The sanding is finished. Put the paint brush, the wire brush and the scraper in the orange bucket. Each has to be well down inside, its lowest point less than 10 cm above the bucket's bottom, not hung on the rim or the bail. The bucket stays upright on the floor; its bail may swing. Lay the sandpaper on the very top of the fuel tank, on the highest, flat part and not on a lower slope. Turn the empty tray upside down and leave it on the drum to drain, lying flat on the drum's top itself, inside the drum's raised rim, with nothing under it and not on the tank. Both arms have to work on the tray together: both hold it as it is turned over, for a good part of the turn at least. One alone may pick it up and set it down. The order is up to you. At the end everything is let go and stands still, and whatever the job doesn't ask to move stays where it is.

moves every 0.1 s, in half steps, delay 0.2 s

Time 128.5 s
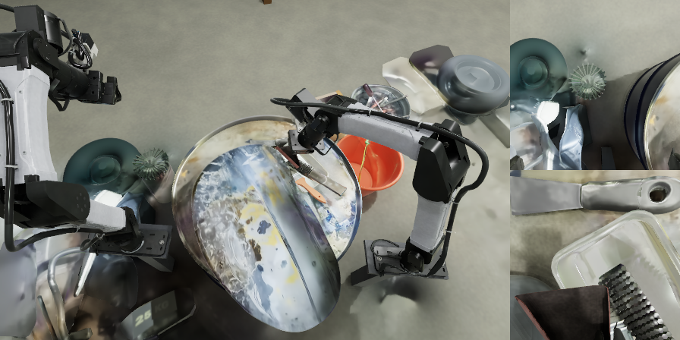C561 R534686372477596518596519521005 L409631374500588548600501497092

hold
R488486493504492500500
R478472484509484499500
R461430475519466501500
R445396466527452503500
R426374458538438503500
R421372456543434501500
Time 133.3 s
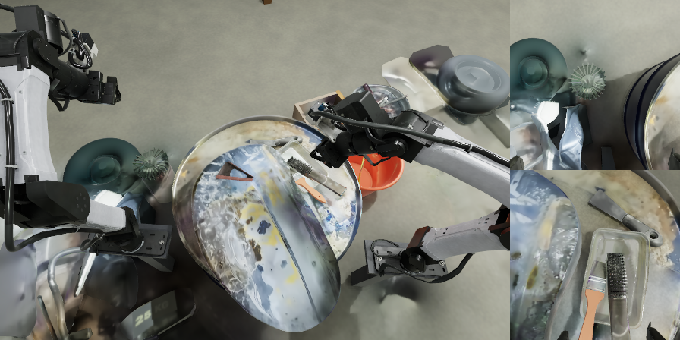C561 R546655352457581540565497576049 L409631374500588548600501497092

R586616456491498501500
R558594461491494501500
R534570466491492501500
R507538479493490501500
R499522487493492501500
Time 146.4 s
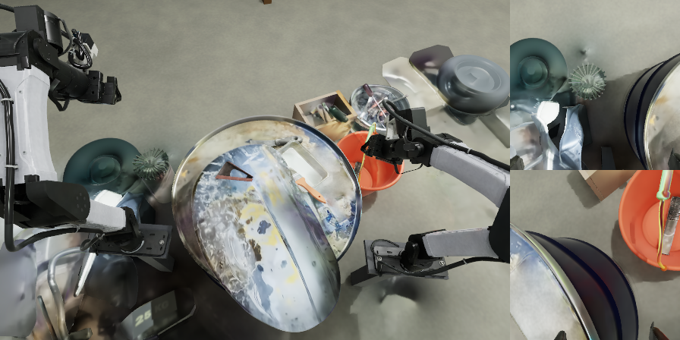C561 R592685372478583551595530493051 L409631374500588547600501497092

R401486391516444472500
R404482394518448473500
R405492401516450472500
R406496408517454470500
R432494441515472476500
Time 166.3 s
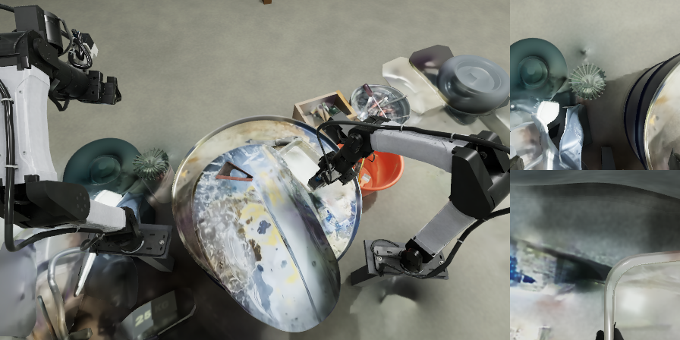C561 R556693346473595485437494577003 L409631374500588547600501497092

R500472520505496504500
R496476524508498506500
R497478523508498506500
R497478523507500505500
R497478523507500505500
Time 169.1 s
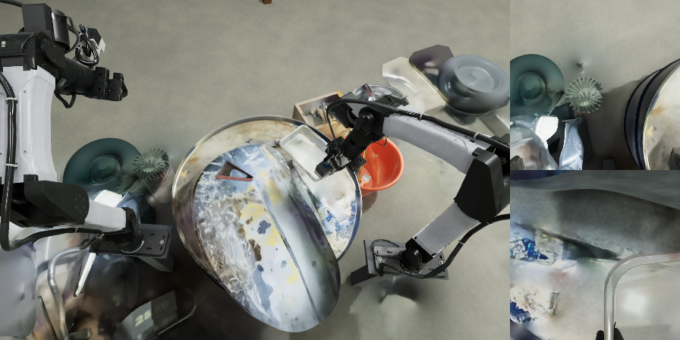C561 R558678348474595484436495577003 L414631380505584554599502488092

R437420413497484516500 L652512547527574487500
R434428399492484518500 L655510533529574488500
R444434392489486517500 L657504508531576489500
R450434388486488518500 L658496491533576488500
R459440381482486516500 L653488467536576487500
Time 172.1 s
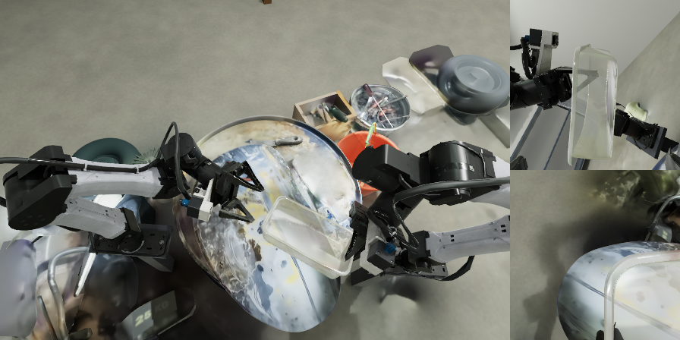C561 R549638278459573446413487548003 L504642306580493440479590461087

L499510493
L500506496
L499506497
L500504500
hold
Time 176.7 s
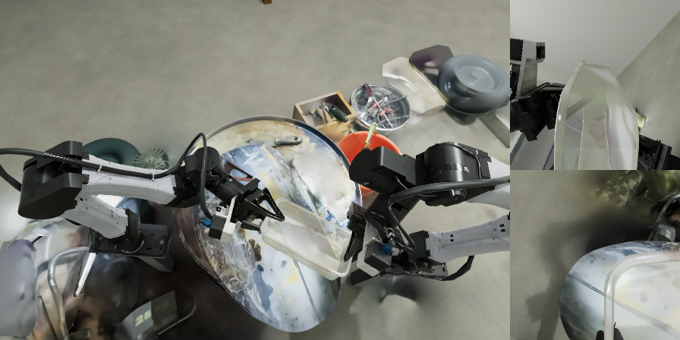C561 R548639277460574445413489548003 L516641294578495438477590463036

L499500502497500503495
L501500503497500503495
L499500502497500503495
L500500500497500503505
hold
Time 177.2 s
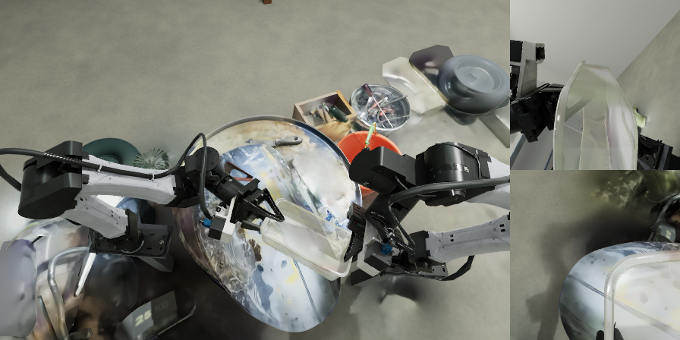C561 R548639277460573445413489548003 L516641294578495438477590464035

hold
R496498498497502503500 L498498504492502503500
R492496492491506505500 L495496507489504506500
R481488483480512511500 L490488504477510514500
R471480475471518516500 L484480502467516521500
R465460470458522523500 L481464503453520528500
R463444469450524527500 L483452504445522533500
R471426477444524529500 L490436509441520538500
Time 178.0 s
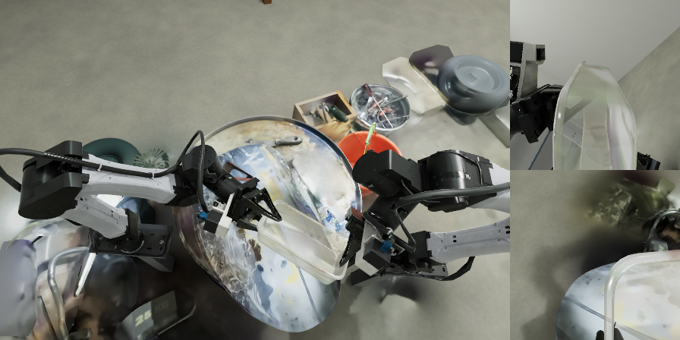C561 R545638275452565440417489554003 L513639293574492434470585456036

R478414484440522529500 L498428514437518541500
R488402497439522531500 L508422523436514543500
R493398510438520528500 L515422530436512543500
R505398519436520527500 L528426538436510543500
R513400525435516527500 L535432545436508545500
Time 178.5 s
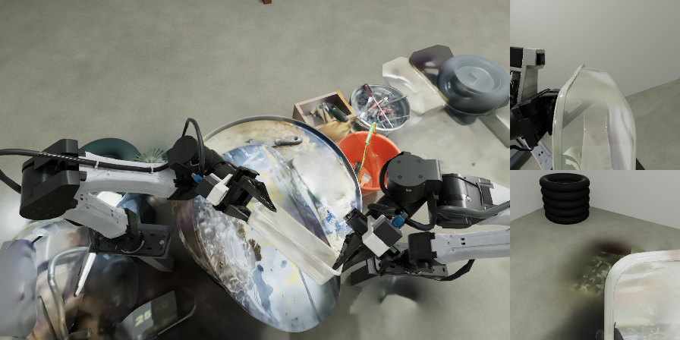C561 R537622270430520432429492570003 L508623292565481426442550436036

R525406534433516524500 L545446552434506544500
R530410543430514522500 L550456556432506543500
R539418551428512522500 L559470562430504542500
R545424558426512521500 L562478565428504541500
R550432567424510520500 L565488567428504541500
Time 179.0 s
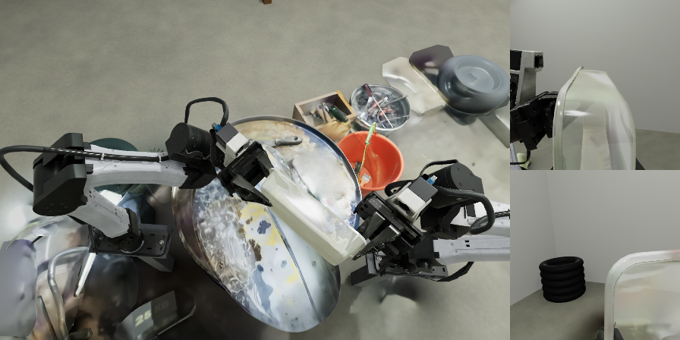C561 R540603274426474439436504576003 L512606298565468431428506430036

R553436575423508522500 L568494570426504541500
R555442586421508523500 L566502575423502539500
R556448593421506523500 L564508579424502537500
R557456602419506522500 L563518583422502536500
R556464608418506524500 L560524584420502536500
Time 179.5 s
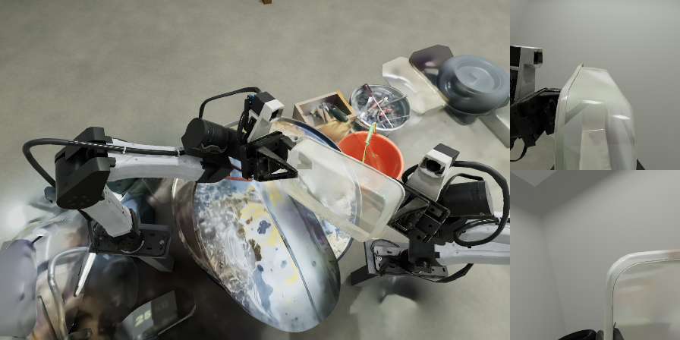C561 R551592285432438461436526572003 L522599307570455445429461441036

R554476614418506524500 L558536585421504534500
R553484616418508524500 L555544586419504533500
R549496610425508523500 L551548580426504532500
R548502603432508523500 L548552572433504530500
R537508583448508519500 L537544557451504525500
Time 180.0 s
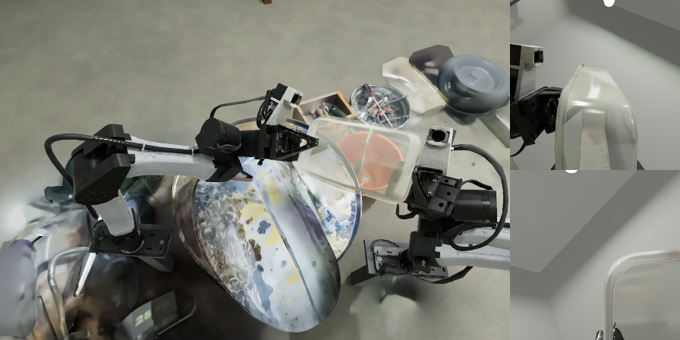C561 R561586303443418499432548555003 L531599321578446468438427470036

R527510565463508517500 L529542545465502520500
R517508542478506510500 L522536529480502516500
R509502525490506504500 L518532519491502511500
R511498511497504503500 L518530503499502508500
R513494501498502504500 L518528494503504508500
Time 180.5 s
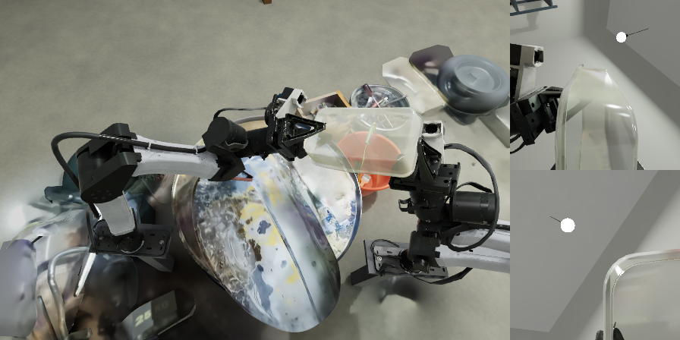C561 R566588315452416524427554541003 L535602329583448482446416495036

R512494498501502503531 L518528494503504508500
R509494499501502503531 L518528494503504508500
R508496501502504501517 L515526495506502507500
R503500503 L514524497508500506500
R503500503 L514524497509498504500
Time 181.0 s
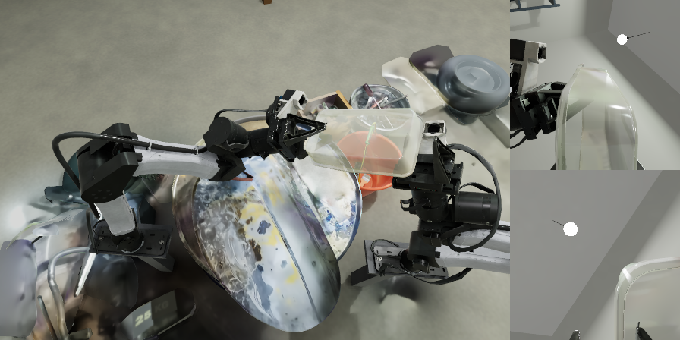C561 R568587315453415525426553541033 L535603330584449482448415499036

R503500503 L512522497511498505500
L512518498510498502500
L505510498509498499500
L503502499507498499500
hold
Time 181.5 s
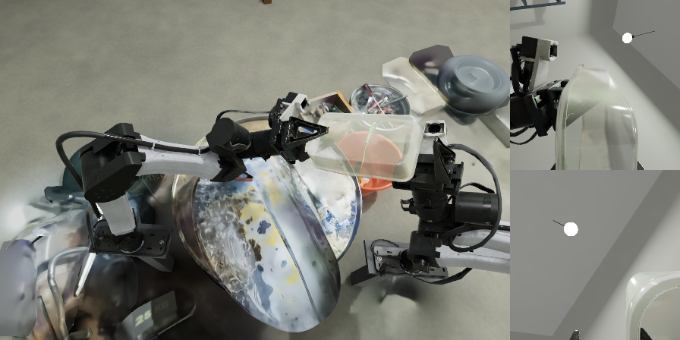C561 R568587315453415525426553541033 L537605329585451481450414498036

hold
hold
hold
hold
R506508496
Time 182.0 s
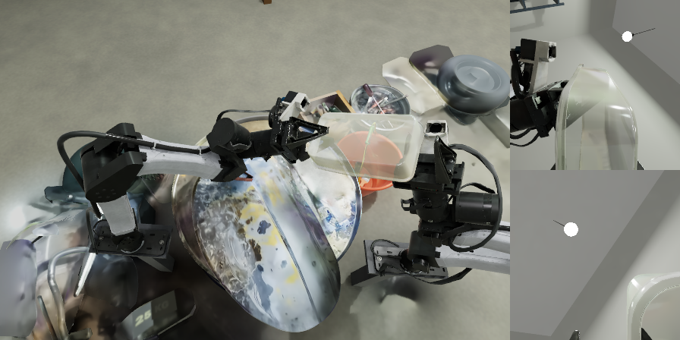C561 R568587315454415525426553542033 L537605329585451481449414495036

R513514490501498503500
R520538484 L479482498501500498500
R523558481 L458456497500498494500
R516556518499518491500 L423448507501498492500
R511542550501538481500 L387442520501498492500
R494518597502560468500 L382466554504492502500
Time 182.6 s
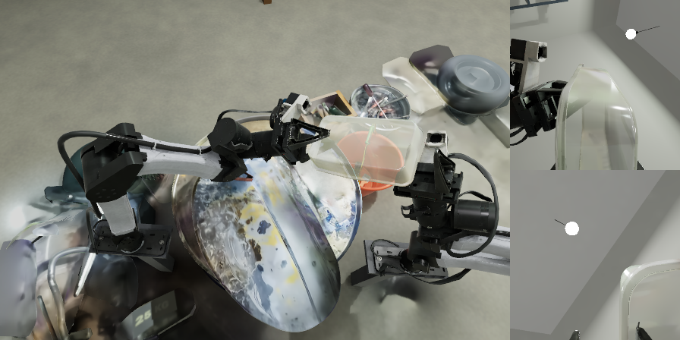C561 R571594314454415526427553544033 L537606329586453479451413496036

R477504623506570459500 L394492577503486514500
R474488634508570451500 L421522606505478530500
R483474634511570448500 L441536620508472538500
R498470627514566445505 L437544623512470540500
R504472630517566440505 L428540615518472536500
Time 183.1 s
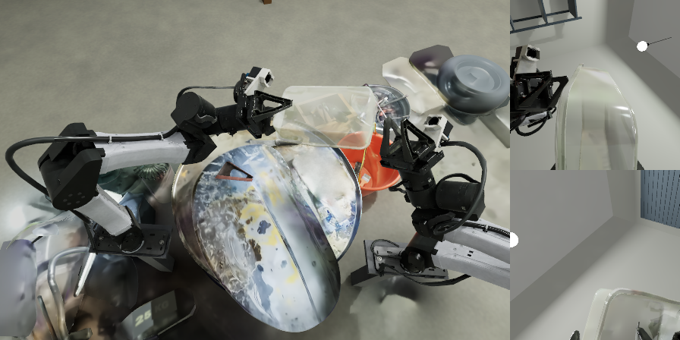C561 R569601339448432552471571564033 L520605347593464490463408490036

R509484638512560431505 L410528601520476530500
R514492643508556425500 L401526591521480528500
R519502640506546420500 L390540575514484528500
R520508639504538417500 L385556567511486526500
R518518633502526412505 L380568554505488524500
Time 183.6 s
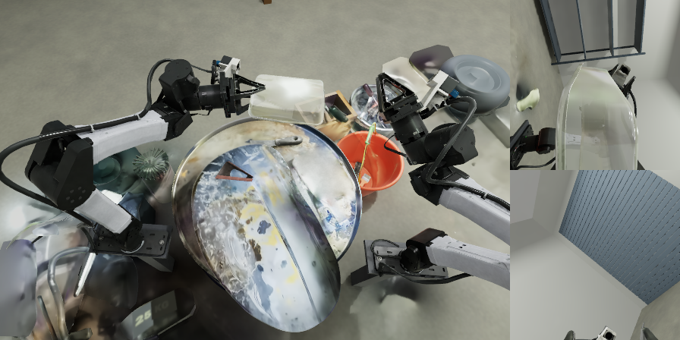C561 R571606372450461578535573559040 L506624375599497510498400491036

R512530631499518409505 L377580544500490522500
R503546621498502406505 L377596529492492518500
R496556613497492405500 L379606519487494516500
R481570596496474407505 L406586506489498511500
R468578582494462411500 L432562495493502506500
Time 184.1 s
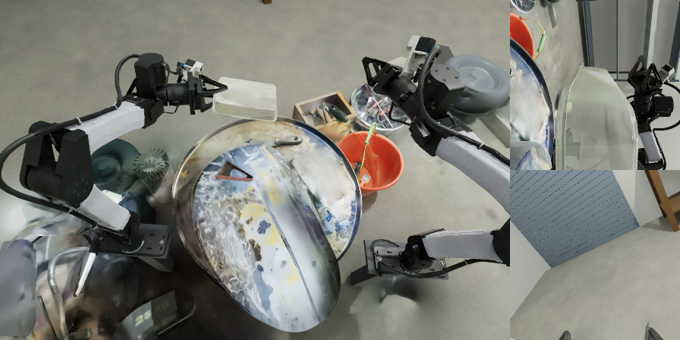C561 R575620399453501588578548541046 L483640390596515522516401499036

R445586559496446416500 L467532486
R428590543498434423500 L485516483503506499500
R416594523499424430505 L495506487
R409598509498416438505 L495500491501502498500
R395600486499408450506 L495500491
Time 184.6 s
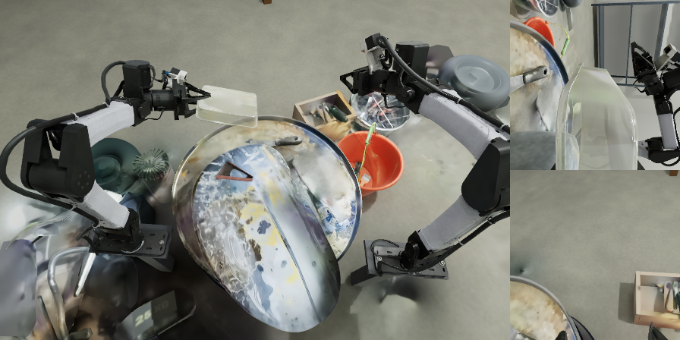C561 R571646414448548571584510554050 L470650393595522524521402505036

R389600475500402459500 L494500493
R390600456498398469500 L494502493
R390600447499396476500 L494500493
R400590438499400487505 L494500493
R405580436498404495505 L495500491
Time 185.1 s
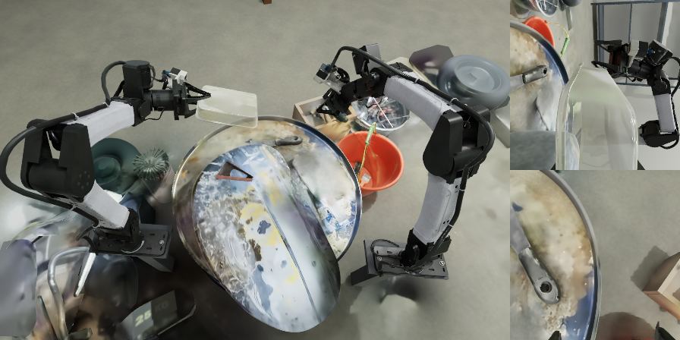C561 R554676408444579523538500593058 L470650392595522523521402504036

R431546452503426503500 L495502491
R452518471507446509500 L497502492
R468494489509468510500 L499500493
R473486502509480510500 L500496496
R475494503505488509500 L499494497
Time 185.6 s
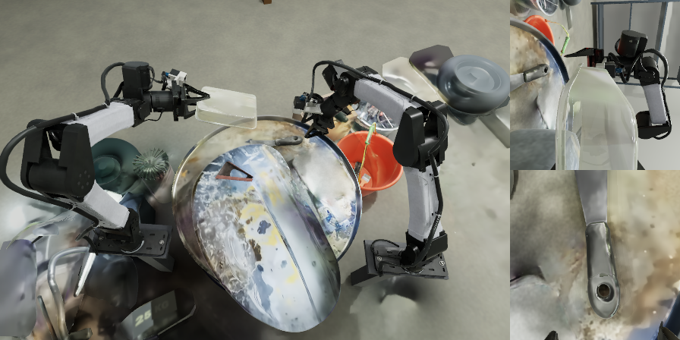C561 R545691396446584491493506600062 L470651392595521523521402505036

R476500501501492507500 L499494497
R478502500500496506500 L499494497
R478502500498496506500 L501496498
R481502499
R484500497
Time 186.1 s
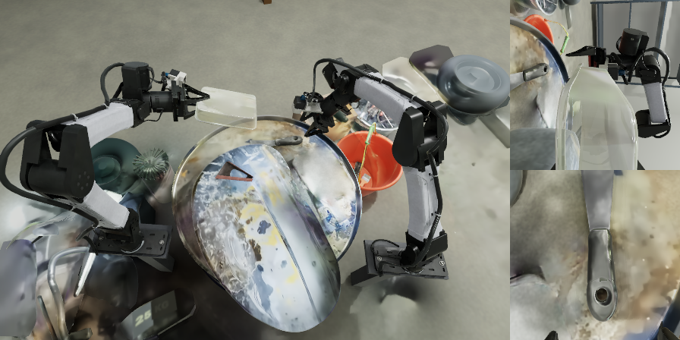C561 R543689396445583490486502599062 L470651391595521523521402504036

R491498496
R496496498
hold
hold
hold
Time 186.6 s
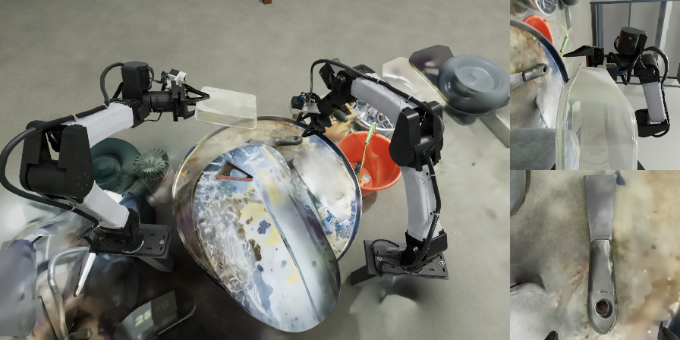C561 R541689396443582489484503599062 L470650391595521523521402504036

hold
R497506497500502504500
R493510491499502508500
R482544481494502515500
R475570472489502521500
R474568469487502521500
R479562467485500515500
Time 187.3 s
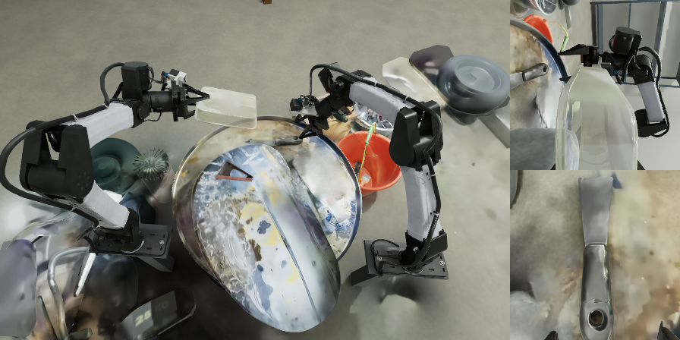C561 R539692397440579490484500599062 L470650391595521523520402504036

R483556473485502509500
R491560475486502503500
R497552475487502499500
R500542478490502498500
R503530484492502499500
